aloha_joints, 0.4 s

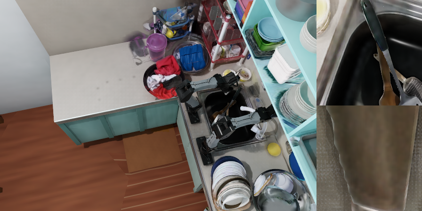R joints 6 94 85 -4 6 1, 524 -119 495, 97 -1 -23, -1 -100 1, 24. L joints 8 61 49 -47 -5 -8, 263 205 295, 49 15 -86, 29 -96 0, 39. Camera -430 -580 1964, 10 42 -90, 97 -23 0
[0.138, 1.067, 0.857, -0.826, -0.089, -0.136, 0.42, 0.110, 1.641, 1.489, -0.077, 0.113, 0.012, 0.26]

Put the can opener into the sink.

[0.138, 1.067, 0.857, -0.826, -0.089, -0.136, 0.42, 0.115, 1.529, 1.390, -0.051, 0.116, 0.018, 0.00]
